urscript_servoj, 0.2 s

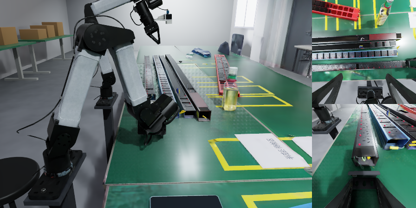R joints 30 113 39 23 -52 -43, 244 -13 13, -7 88 -48, 100 6 -3, 50. L joints 13 77 98 -85 6 12, 271 356 314, 46 1 -89, 0 -100 -1, 95. Camera 269 -826 407, -1 94 -34, 100 1 0
servoj([0.5263, 1.9772, 0.6814, 0.4011, -0.9124, -0.7441]) # right
rq_move(119) # right
servoj([0.2280, 1.3365, 1.7083, -1.4756, 0.0975, 0.2118]) # left
rq_move(0) # left

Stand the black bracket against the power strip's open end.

servoj([0.5647, 2.0018, 0.7096, 0.4622, -0.9063, -0.6905]) # right
rq_move(227) # right
